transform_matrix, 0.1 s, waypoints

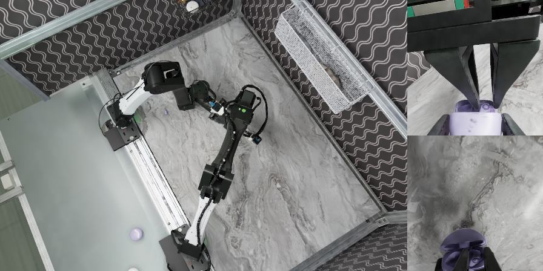R 401 27 86, 12 14 -98, -94 -30 -16, 14. L 404 57 77, 39 -92 -7, -89 -36 -27, 49. Camera 84 -261 1238, 15 26 -95, 87 -50 0
right matrix: 0.315 -0.942 0.118 0.401 -0.944 -0.297 0.144 0.027 -0.101 -0.157 -0.982 0.086; gripper: 0.014
left matrix: -0.222 -0.894 0.389 0.404 -0.163 -0.359 -0.919 0.057 0.961 -0.267 -0.066 0.077; gripper: 0.049

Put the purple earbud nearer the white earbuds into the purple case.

right matrix: 0.320 -0.941 0.114 0.402 -0.941 -0.300 0.158 0.026 -0.114 -0.158 -0.981 0.088; gripper: 0.028
left matrix: -0.234 -0.891 0.390 0.403 -0.160 -0.360 -0.919 0.055 0.959 -0.277 -0.058 0.080; gripper: 0.006
